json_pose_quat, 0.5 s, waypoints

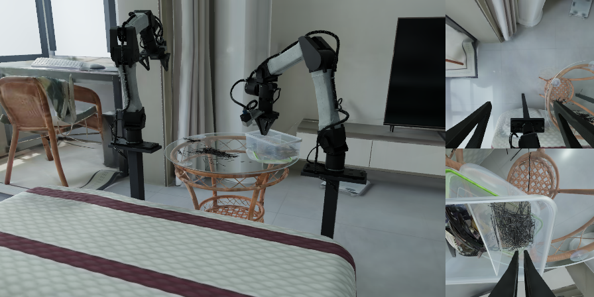R 174 -104 75, 2 2 -100, 56 83 3, 8. L 273 446 300, 44 -1 -90, 1 -100 1, 94. Camera -1223 -476 447, 89 35 -29, 37 -93 1
{"right": {"position": [0.174, -0.104, 0.075], "rotation": [0.007, 0.294, 0.956, 0.013], "gripper": 0.008}, "left": {"position": [0.273, 0.446, 0.300], "rotation": [0.005, 0.974, 0.007, 0.225], "gripper": 0.094}}

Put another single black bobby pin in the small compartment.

{"right": {"position": [0.102, -0.034, 0.119], "rotation": [0.002, 0.277, 0.961, -0.002], "gripper": 0.024}, "left": {"position": [0.273, 0.445, 0.300]}}
